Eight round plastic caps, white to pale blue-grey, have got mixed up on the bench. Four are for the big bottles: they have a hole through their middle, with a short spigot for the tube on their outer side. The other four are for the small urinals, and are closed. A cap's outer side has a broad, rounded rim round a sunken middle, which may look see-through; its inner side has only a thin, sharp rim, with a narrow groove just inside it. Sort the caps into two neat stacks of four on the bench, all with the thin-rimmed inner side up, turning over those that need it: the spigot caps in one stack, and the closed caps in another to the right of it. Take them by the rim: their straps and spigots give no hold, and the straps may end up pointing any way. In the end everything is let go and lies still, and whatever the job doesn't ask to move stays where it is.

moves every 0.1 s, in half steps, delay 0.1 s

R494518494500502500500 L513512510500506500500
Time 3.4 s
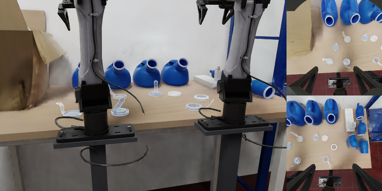C514 R565486481493587549599499515092 L446492461495589545599498514092

R490534487499504499500 L527522518500514500500
R484556479497508500500 L545536532501524501500
R478558476503512500500 L556540543503532503500
R486536486507512501500 L542526537506524503500
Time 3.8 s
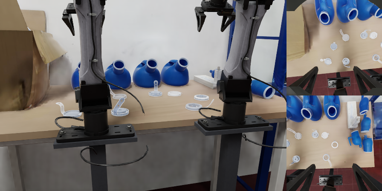C514 R563495478493589544599500515092 L451498463499591542600498507092

R486536489510516501500 L542524543509524503500
R484544493510516501500 L546530547509526503500
R483548489506514500500 L548534546507528501500
R484550488506516500500 L552538550507530501500
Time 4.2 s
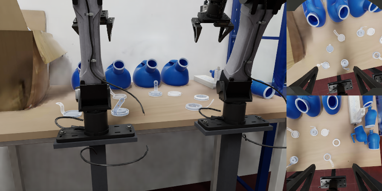C514 R560505473495590543599500512092 L458504467504591542600498495092

R484552490508518500500 L555538553507530501500
R486548489507516501500 L553534548507528501500
R486550489507518501500 L558536550507530501500
R486552492510520501500 L559538551508530500500
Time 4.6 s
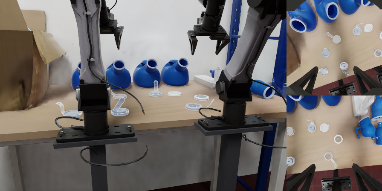C514 R557515469497591542600499507092 L465511473508591541598499482092

R486550489507518501500 L555534547507528498500
R486552489507518501500 L559538548507530498500
R484552490508520500500 L563540550506532497500
R487548490507518501500 L560536544506530497500
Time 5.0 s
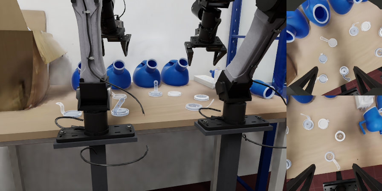C514 R553526466500591541600499503092 L472518479512591540595500470092

R486552489507518501500 L565538545506532497500
R487554490509520503500 L566540547506534497500
R486550489507518501500 L562536543506532497500
R489552492507520501500 L566540544504532496500
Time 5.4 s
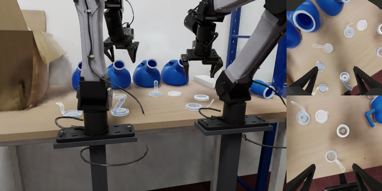C514 R550537462502592540600498499092 L480525484517591537591500458092

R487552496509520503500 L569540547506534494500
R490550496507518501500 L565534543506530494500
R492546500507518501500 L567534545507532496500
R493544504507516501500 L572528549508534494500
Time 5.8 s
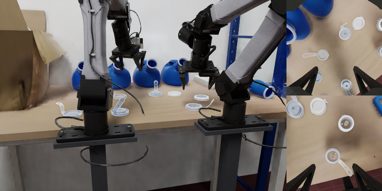C514 R548546459504592539600499494092 L488534489521592532584499446092

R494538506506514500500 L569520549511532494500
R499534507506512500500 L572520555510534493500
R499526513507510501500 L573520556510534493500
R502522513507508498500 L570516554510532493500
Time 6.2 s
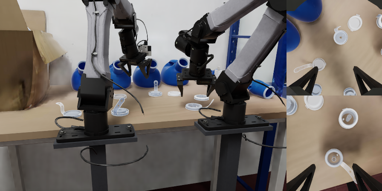C514 R547553459505592539599499489092 L495542494525592529577499436092

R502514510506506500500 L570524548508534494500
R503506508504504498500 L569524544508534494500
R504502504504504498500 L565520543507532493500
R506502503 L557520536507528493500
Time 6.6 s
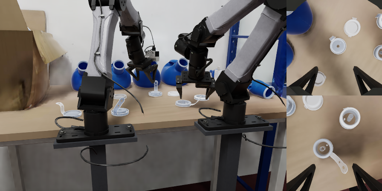C514 R546555460505591541599500488092 L503548500529592526567499426092

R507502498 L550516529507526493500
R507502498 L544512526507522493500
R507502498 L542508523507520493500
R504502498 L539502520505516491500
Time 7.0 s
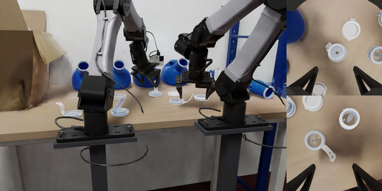C514 R547555460505591541599500488092 L507553503531592523561500421092

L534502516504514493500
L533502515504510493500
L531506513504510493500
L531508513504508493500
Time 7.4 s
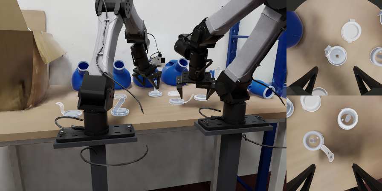C514 R547555460507591542599499486092 L508555504532592523558500419092

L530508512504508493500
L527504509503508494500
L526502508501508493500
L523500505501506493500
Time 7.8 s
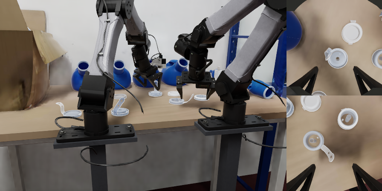C514 R547555460507591542599499487092 L509557505532592524558501419092

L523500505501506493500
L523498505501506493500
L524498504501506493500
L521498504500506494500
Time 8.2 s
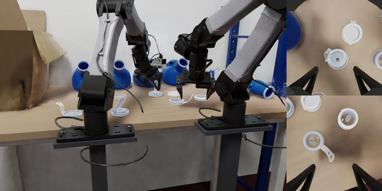C514 R547555460507591542599499487092 L510557505533591523558500418092

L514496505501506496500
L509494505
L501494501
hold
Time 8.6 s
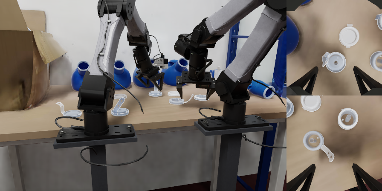C514 R547555460507591542599499487092 L512557506536591523555499417092

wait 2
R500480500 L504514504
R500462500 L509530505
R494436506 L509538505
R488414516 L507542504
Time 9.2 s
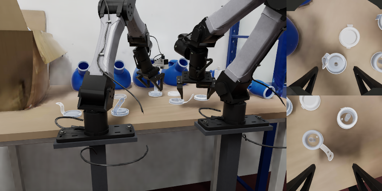C514 R547554460507591541599498487092 L513559507536590523555499416092

R471438533 L504534501
R461476543 L500528497
R467504537 L498526493
R460516550 L497526489
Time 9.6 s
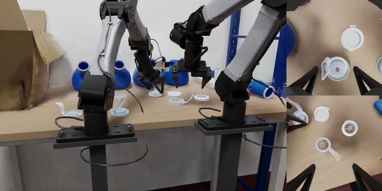C514 R543547464507591540599498488092 L514561508537590524554500416092

R449510568509504505500 L497526486494496503500
R452496567514504508500 L495526485494496503500
R456504566514504508500 L494528483493496504500
R460508562513502507500 L493524485494496503500
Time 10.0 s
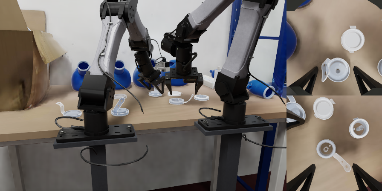C514 R538553469509593537599495488092 L514562508537589525554501416092

R469516556511502505500 L494514492
R476518549511502505500 L494506497
R482502539513502507500 L497500503500498503460
R488496530511502505500 L497498503501500501460
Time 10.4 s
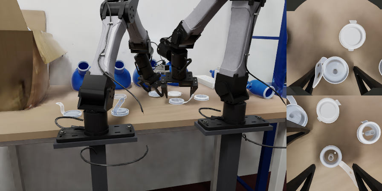C514 R534558474508592538599496487092 L514564506536590523555499417082

R495492520509502503500 L497498503501500501477
R497494514 L499498501500500500488
R500496511 L499498501500500500488
R502496510 L499498501500500500488
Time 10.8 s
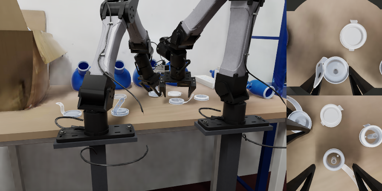C514 R533558476507591541599499487092 L514565507536590523555499417062

R500498508
R500498506
R500498506 L502478504
R500496506 L502460507
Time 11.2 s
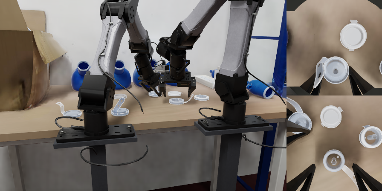C514 R533558477507591542599498487092 L514565507536590523555499417062

R500496503 L499432504
R497496503 L494412500
R497496503 L474420469499494501490
R499496504 L455428446499488501490
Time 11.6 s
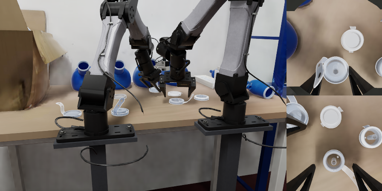C514 R533558477507591542599498487092 L514560508536590524555500417062

R499496504 L449436440500486500490
R499496501 L445446436501478499490
L435460438501470499490
L441468446503470500490
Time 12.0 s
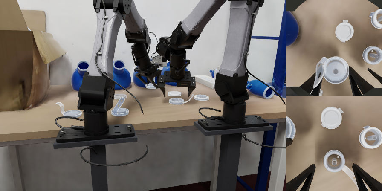C514 R533557477507590542599499487092 L509554498533591523560498420062

L444462457507468498490
L444460460511466497490
L448464464511468497490
L444464460511466497490
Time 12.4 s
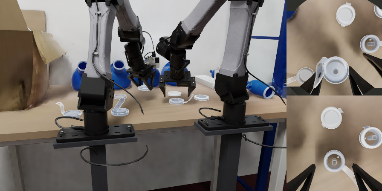C514 R533557477507590542599499487092 L501553487529593525571497429062

L445464459513466498490
L450468460511468497490
L448468456511466497490
L449472452511464497490
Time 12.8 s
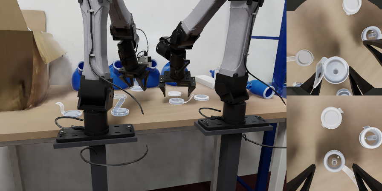C514 R533557477507590542599499487092 L493551478524592530580498440062

L454476453510468498490
L457476450508466500490
L456480444508464500490
L458486446506468500490
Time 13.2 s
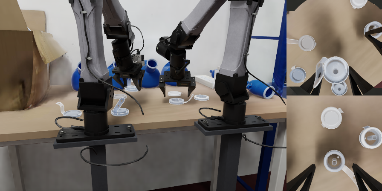C514 R533557477507590542599499487092 L488549469520592535588500452062

L461488437506466500490
L463492429503464500490
L465498427500466500490
L467500421499466501490
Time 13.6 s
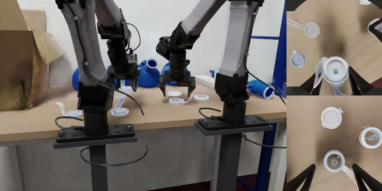C514 R533557477507590542599499487092 L483548460515590541594500466062

L473504424499468501490
L476508424496468502490
L475512434496470502490
L475516445494474503490
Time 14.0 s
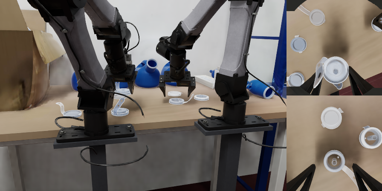C514 R533557477507590542599499487092 L481548450509589544598500479062

L476522452494478503490
L478518459496482504490
L482512469499486504490
L485512478500490503490
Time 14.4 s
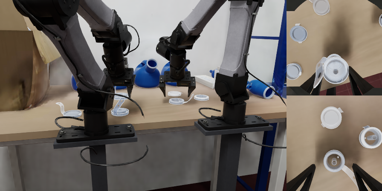C514 R533557477507591542599498487092 L479550444505590543599500488062

L487516485500494503490
L488520486
L490518493
L493512499
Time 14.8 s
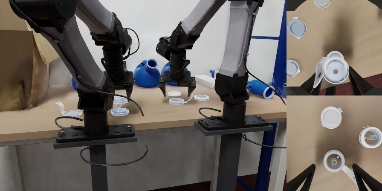C514 R533557477507591542599498487092 L478553442504591541599501490062

L494504506506496500490
L496498507507496501490
L496496507507496501490
L496496507507498501490
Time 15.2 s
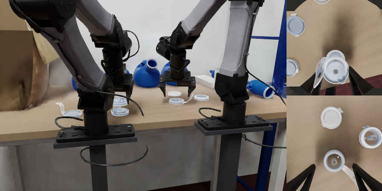C514 R533557477507590542599498487092 L477555441503592540600501490062

L496498507507498501490
L496498504
L497496503
L499494504
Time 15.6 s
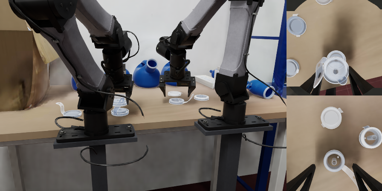C514 R533557477507590542599498487092 L477555441502591541600502491062

hold
hold
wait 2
R500514503 L504512510
R502528504 L507524518
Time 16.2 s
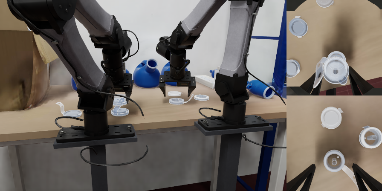C514 R533557477507590542599498487092 L477554442502590543600502492062

R502534504 L507532518
R503542503 L506534514
R506546497 L504522510
R506546494 L504512510
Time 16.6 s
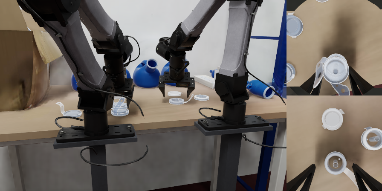C514 R533559478506590543599500487092 L477559443502591541600502491062

R504536496 L503506508
R504530496 L502506504
R506526494 L501506501
R507528493 L501506499
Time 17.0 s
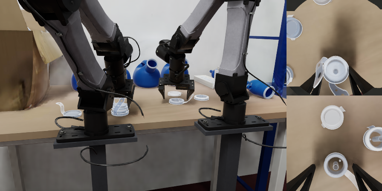C514 R532560479506590544599500486092 L478560445502590544600501492062

R507528493494498497500 L500506497
R507522493494498497500 L500504497
R503512497497498500460
R499504499499498501460
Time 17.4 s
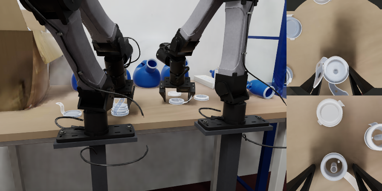C514 R534563478507590542599498486083 L478560445502590543600502492062

R497502497499496501478
R497502497497498500490
R499502499497498500490
R499502499499498501490
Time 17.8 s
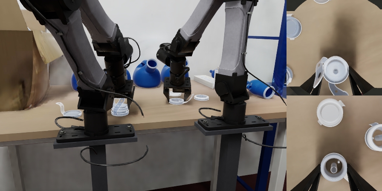C514 R534563478507590542599499486061 L478560445502590543600502492062

hold
hold
R497482500 L501500499499500499528
R497462503 L501500499499500499528
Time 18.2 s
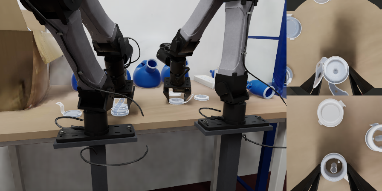C514 R533563478507590542599499487061 L478560445502590543600502491066

R489430509 L501480501499500499519
R480400515 L502460504
R475402517499504507490 L503430511
R480422506492510511490 L505406518
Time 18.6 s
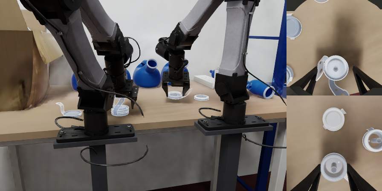C514 R531556481505591541599500488061 L478559445502591542600502492089

R491456492487510510490 L505420513
R488466486481516517490 L502442507496500490500
R486464489475520526490 L500462503493498482500
R476456499471526533490 L505460513495496468500
